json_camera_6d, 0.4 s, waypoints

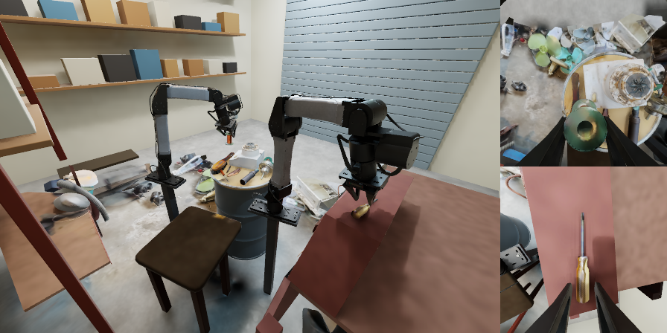R 316 88 568, 30 80 52, 63 24 -74, 34. L -116 -181 1146, 17 60 78, 90 22 -37, 52. Camera 592, 0 -87 -49
{"right": {"position": [0.316, 0.088, 0.568], "rotation": [0.712, -0.552, 0.434, 0.634, 0.240, -0.735], "gripper": 0.034}, "left": {"position": [-0.116, -0.181, 1.146], "rotation": [0.393, -0.768, 0.506, 0.904, 0.222, -0.366], "gripper": 0.052}}

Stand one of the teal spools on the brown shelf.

{"right": {"position": [0.321, 0.066, 0.597], "rotation": [0.701, -0.558, 0.445, 0.648, 0.237, -0.724], "gripper": 0.043}, "left": {"position": [-0.179, -0.183, 1.160], "rotation": [0.226, -0.834, 0.504, 0.965, 0.121, -0.232], "gripper": 0.012}}
